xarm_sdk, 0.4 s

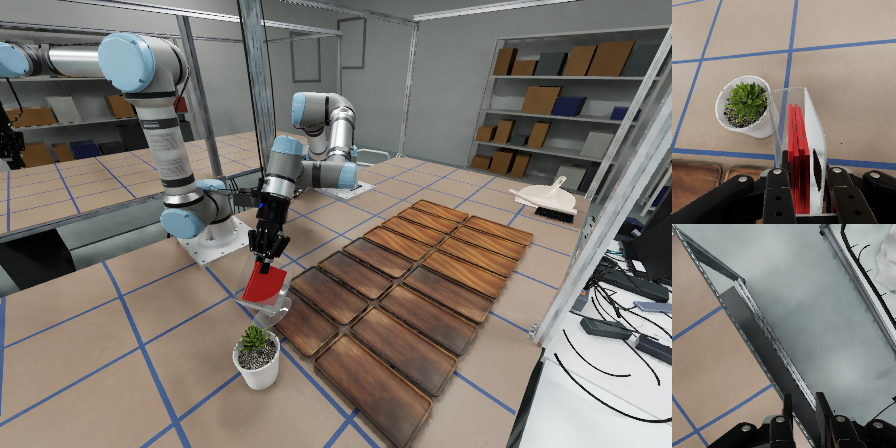R -286 -799 349, 0 -1 -100, -86 50 -1, 22. L 474 -453 181, 26 -52 -81, -97 -13 -22, 21. Camera 958 -691 592, -61 62 -50, 72 70 0
right.set_servo_cartesian([-285.9, -798.6, 349.3, -179.4, -0.6, -120.3])
right.set_gripper_position(212)
left.set_servo_cartesian([474.4, -453.0, 180.6, -164.5, -32.7, -90.9])
left.set_gripper_position(203)

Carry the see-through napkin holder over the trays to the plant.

right.set_servo_cartesian([-286.2, -798.4, 349.3, -179.4, -0.6, -120.4])
right.set_gripper_position(216)
left.set_servo_cartesian([435.1, -490.2, 181.2, -162.4, -33.8, -99.9])
left.set_gripper_position(4)
